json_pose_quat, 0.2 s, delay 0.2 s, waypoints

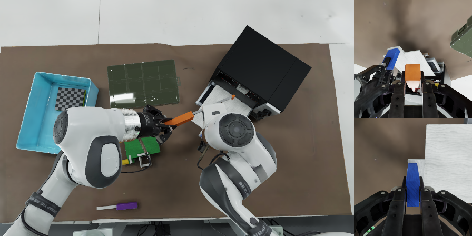R 490 -105 151, 0 0 -100, 80 -60 0, 19. L 532 30 225, 10 -63 -77, 88 42 -23, 25. Camera 458 19 877, 14 -1 -99, -1 -100 1
{"right": {"position": [0.490, -0.105, 0.151], "rotation": [0.000, -0.894, -0.448, 0.000], "gripper": 0.019}, "left": {"position": [0.532, 0.030, 0.225], "rotation": [0.215, 0.467, 0.816, -0.263], "gripper": 0.025}}

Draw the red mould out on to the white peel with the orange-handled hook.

{"right": {"position": [0.489, -0.103, 0.156], "rotation": [-0.002, -0.895, -0.447, 0.000], "gripper": 0.000}, "left": {"position": [0.538, -0.002, 0.217], "rotation": [0.210, 0.455, 0.828, -0.251], "gripper": 0.000}}
